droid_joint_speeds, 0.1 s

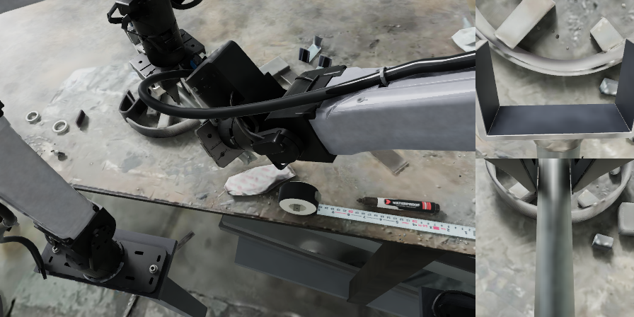R joints 68 108 72 -11 12 10, 216 148 112, 44 55 -71, 80 -60 3, 20. L joints -15 93 73 -70 0 -68, 274 226 124, 1 0 -100, 80 -60 1, 20. Camera -81 1 548, 49 20 -85, 21 -97 -11

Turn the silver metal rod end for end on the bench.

[-0.22, 0.17, 0.24, -0.05, -0.66, -0.66, 1.00, 0.26, -0.19, -0.19, 0.01, 0.00, -0.48, 1.00]
